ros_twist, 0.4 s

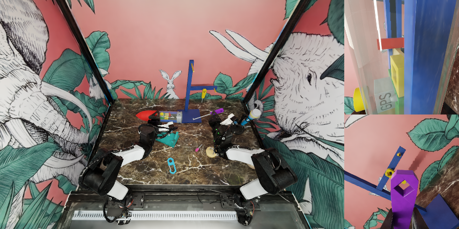R 427 -203 223, 100 -3 3, 1 -51 -86, 22. L 417 139 206, 97 -20 -9, -11 -8 -99, 71. Camera -106 52 886, 62 0 -78, 0 -100 0

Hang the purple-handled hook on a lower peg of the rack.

right_twist: {linear: {x: 0.060, y: -0.024, z: -0.009}, angular: {x: -0.68, y: -0.03, z: 0.01}}
right_gripper: {position: 0.000}
left_twist: {linear: {x: 0.000, y: 0.000, z: 0.000}, angular: {x: 0.00, y: 0.00, z: 0.00}}
left_gripper: {position: 0.030}
